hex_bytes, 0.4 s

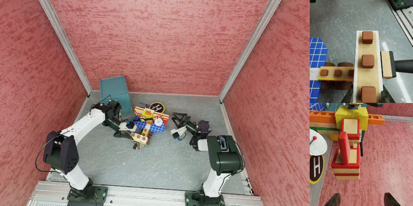R 123 710 476, -79 -4 61, -1 -100 -8, 58. L -121 720 353, 73 64 -26, -33 -1 -95, 31. Camera 896, 1 77 64, 100 -1 0

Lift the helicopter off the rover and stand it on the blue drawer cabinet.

74E7FF8347F188B81F6037F27477FF7E2803800FFF
